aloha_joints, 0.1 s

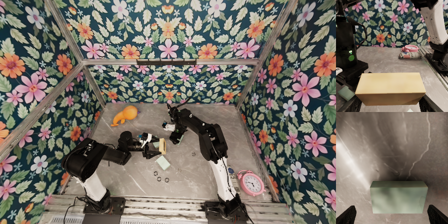R joints 30 132 109 -64 -2 -34, 393 -70 43, 3 7 -100, 90 -43 0, 92. L joints -22 101 29 66 66 4, 264 35 154, 4 -100 -5, -100 -5 2, 76. Camera -103 -46 853, 67 5 -74, 4 -100 -3
[-0.383, 1.764, 0.502, 1.150, 1.151, 0.075, 0.82, 0.529, 2.296, 1.899, -1.115, -0.033, -0.598, 0.99]

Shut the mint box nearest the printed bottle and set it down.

[-0.383, 1.764, 0.502, 1.150, 1.151, 0.075, 0.80, 0.515, 2.330, 1.956, -1.152, -0.031, -0.612, 1.00]
